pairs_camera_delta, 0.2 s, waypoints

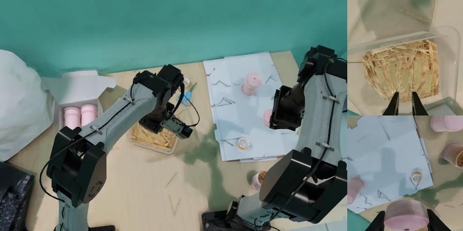R 291 7 723, -8 37 92, -33 87 -38, 56. L -50 30 817, -1 39 92, -50 79 -34, 20. Camera 849, 0 -40 -92

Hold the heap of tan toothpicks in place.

R: position x=+0 y=+0 z=+0 grip=-6 | L: position x=+4 y=+5 z=+5 rotation rx=-0.1 ry=-0.3 rz=-0.4 grip=-1
